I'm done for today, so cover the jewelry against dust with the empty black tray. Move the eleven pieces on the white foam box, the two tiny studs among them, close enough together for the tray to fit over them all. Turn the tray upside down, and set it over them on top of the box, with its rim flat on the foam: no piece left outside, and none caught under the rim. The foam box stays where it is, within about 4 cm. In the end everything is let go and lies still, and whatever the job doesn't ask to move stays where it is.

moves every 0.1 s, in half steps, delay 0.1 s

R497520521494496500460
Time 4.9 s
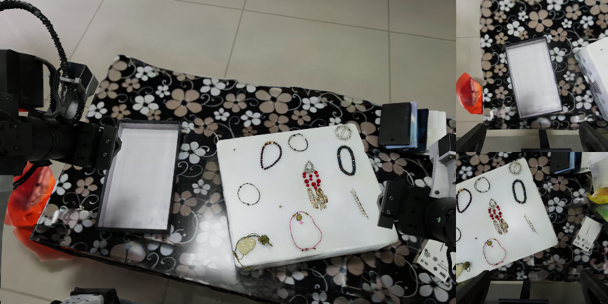C563 R575628288508589546598502479094 L440624319510587549597502477094

R493542543486492502460
R492560562480490501460
R498546552485494500476
R499542550489496497486
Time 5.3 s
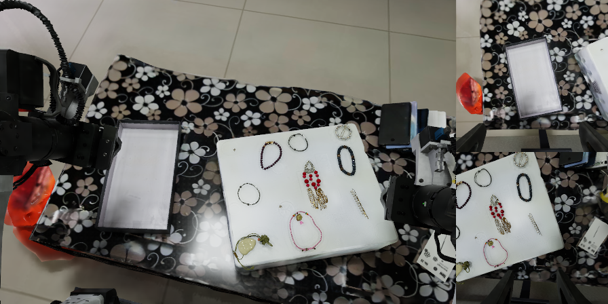C563 R573635294503592538599503484040 L440624319510587549597502477094

R500538552488496495500
R496550563484492496500
R500540554488494495500
R503534555490496494500
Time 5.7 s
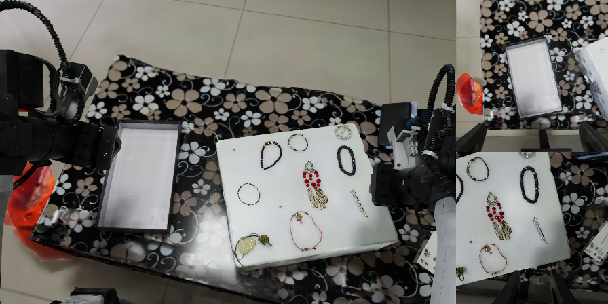C563 R572644302500596528599503489032 L440624319510587549597502477094

R501528558492494494500
R498538571488492495500
R498534554489494497500
R498536552486494495500
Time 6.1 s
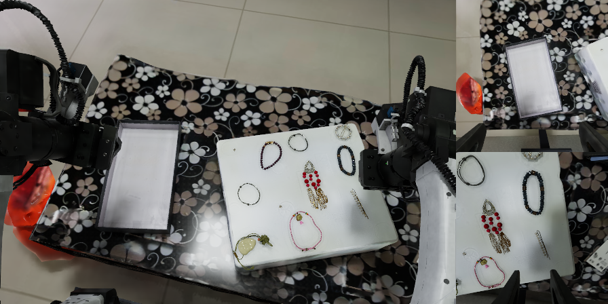C563 R571652311499598521600502493032 L440624319510587549597502477094

R498536552486492495500
R494544562482490496500
R492540538481492497500
R491542529479492497500
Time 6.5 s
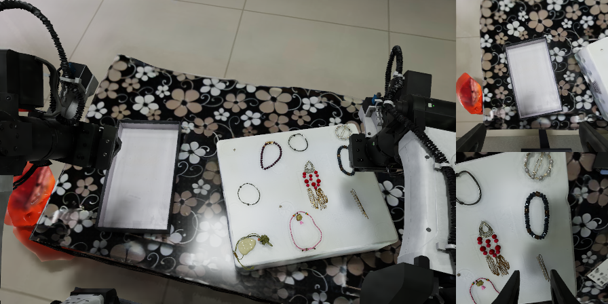C563 R571659322499599517600502497032 L440624319510587549597502477094

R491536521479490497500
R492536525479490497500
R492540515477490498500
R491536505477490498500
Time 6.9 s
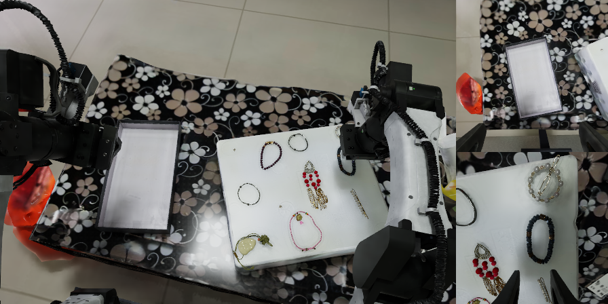C563 R570665330498599512600502500032 L440624319510587549597502477094

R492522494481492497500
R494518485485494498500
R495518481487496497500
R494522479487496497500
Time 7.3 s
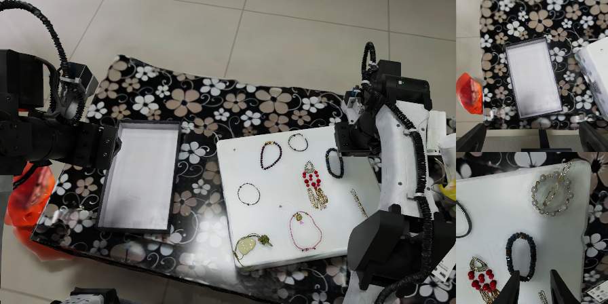C563 R570669332498600508600502502032 L440624319510587549597502477094

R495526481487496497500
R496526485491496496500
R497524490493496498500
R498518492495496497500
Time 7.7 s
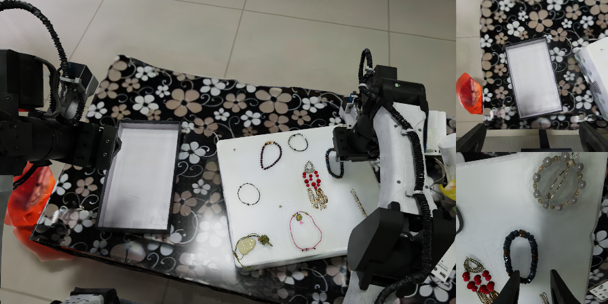C563 R569672330497600503600503502032 L440624319510587549597502477094

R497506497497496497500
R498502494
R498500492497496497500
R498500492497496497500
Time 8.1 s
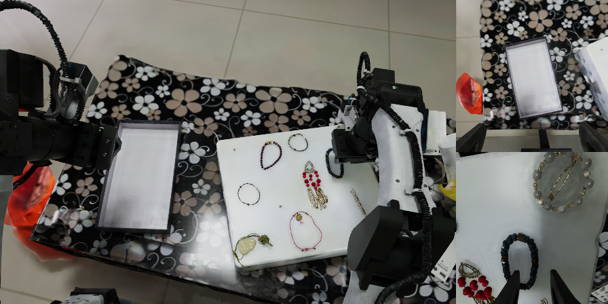C563 R569674330497600503600503503032 L440624319510587549597502477094

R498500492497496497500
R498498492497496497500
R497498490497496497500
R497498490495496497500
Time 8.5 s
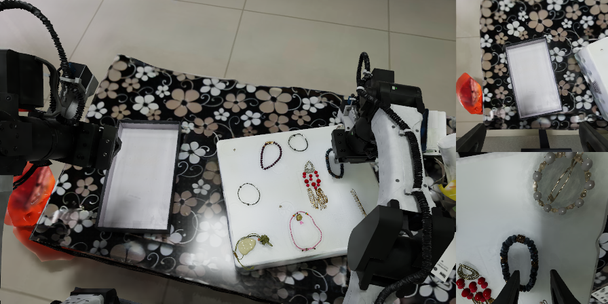C563 R569674331497600503600503503032 L440624319510587549597502477094

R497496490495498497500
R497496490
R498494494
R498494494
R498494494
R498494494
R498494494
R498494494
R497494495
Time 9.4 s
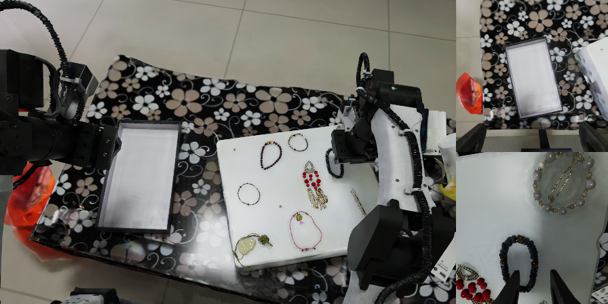C563 R569674330498600503600502503032 L440624319510587549597502477094

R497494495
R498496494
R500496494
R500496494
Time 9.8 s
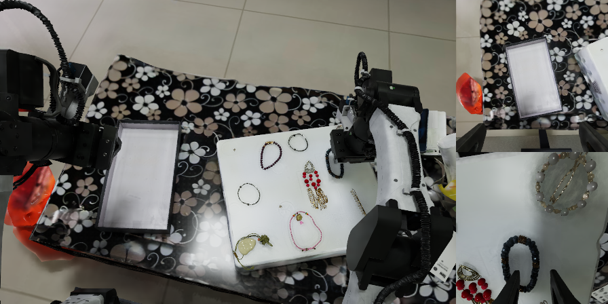C563 R569674331499600503600501504032 L440624319510587549597502477094

R500496494
R500496492
R500498492
R500498492
R502508493500504500500
R505518497502510499500
R505526497502510499500
R506520500504508499500
R505514505506508498500
R507518502504508499500
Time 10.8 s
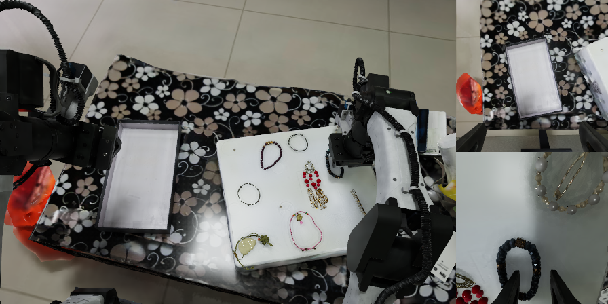C563 R569677330498600501600501503032 L440624319510587549597502477094

R507520502504506499500
R507522502502506499500
R507522502502506499495
R504522501500506500495
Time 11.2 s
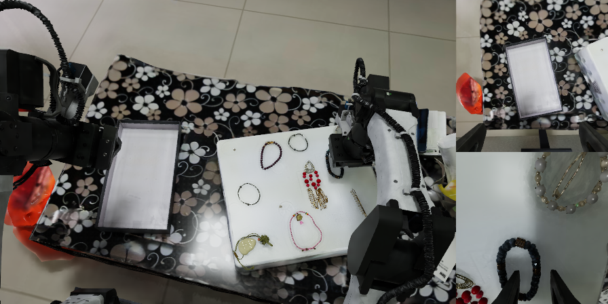C563 R569677330499600503600501502032 L440624319510587549597502477094

R504522501500506500492
R506522500500506500492
R506522500500506500492
R506522500500506500492
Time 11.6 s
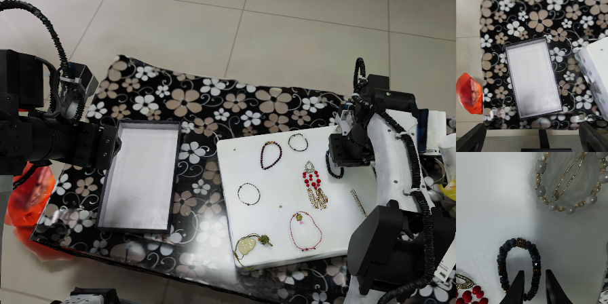C563 R569677330499600504600501502022 L440624319510587549597502477094

R506522500498506501492
R506522500498506501493
R506522500498506501494
R506522500498506501495
